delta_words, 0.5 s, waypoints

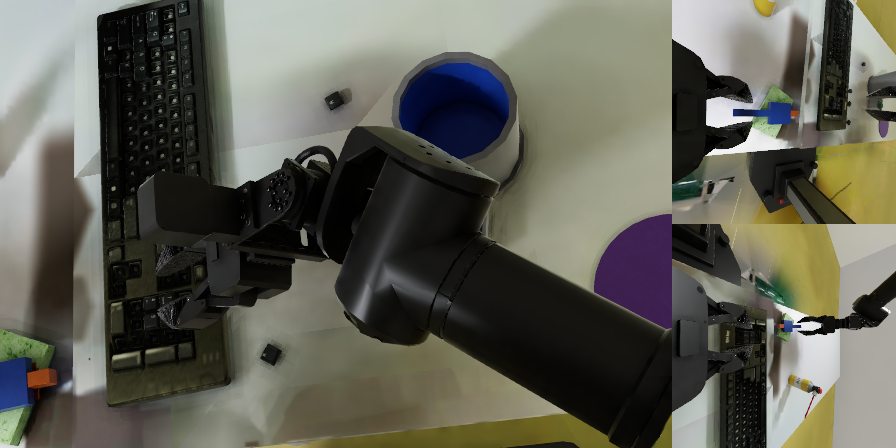R -339 751 184, -80 60 -10, -12 0 99, 34. L -638 836 96, 57 81 10, 18 0 -98, 36. Camera 849, -21 93 30, 98 22 0

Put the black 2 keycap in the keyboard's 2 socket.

R right 0 tipaway 0 close 1 L left 4 away 1 tipaway 0 close 1
